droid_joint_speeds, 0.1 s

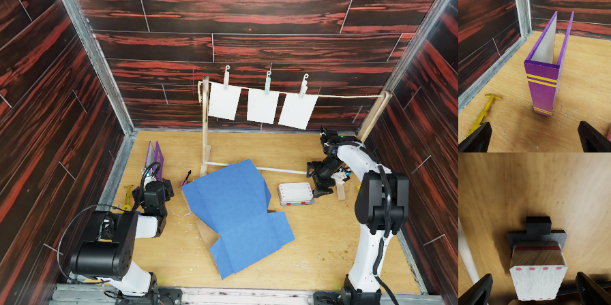R joints 4 122 99 -68 -11 87, 400 -262 69, -4 20 -98, -100 -8 2, 91. L joints -1 91 23 41 -26 -8, 376 366 87, 82 41 -41, 42 -91 -7, 91. Camera -101 53 893, 63 2 -78, 3 -100 0

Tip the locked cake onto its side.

[-0.01, 0.00, -0.01, 0.00, -0.01, -0.03, 0.00, 0.00, 0.00, 0.00, 0.00, 0.00, 0.00, 0.00]
